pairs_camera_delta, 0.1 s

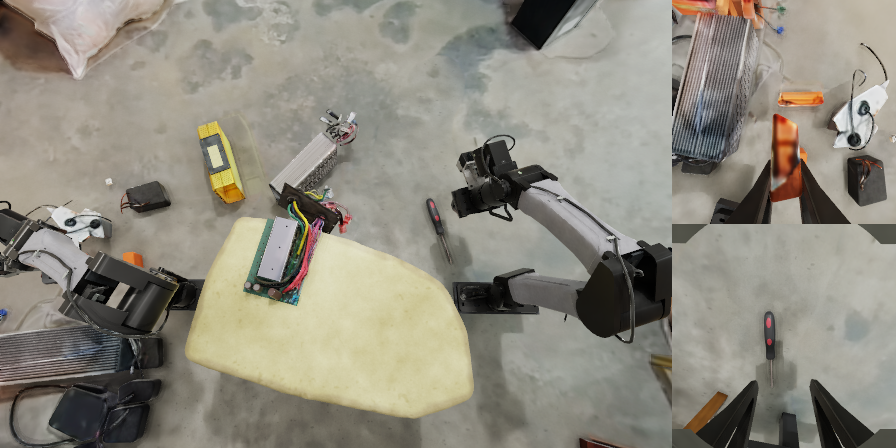R 338 -55 877, -4 8 100, 97 -24 6, 58. L -633 104 793, -46 36 81, -27 -93 26, 24. Camera 985, -1 -29 -96

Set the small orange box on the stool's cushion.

R: position x=+0 y=+0 z=+0 rotation rx=+0.1 ry=+0.1 rz=+0.0 grip=+1 | L: position x=+22 y=-75 z=-19 rotation rx=-2.1 ry=+8.8 rz=+18.9 grip=-24
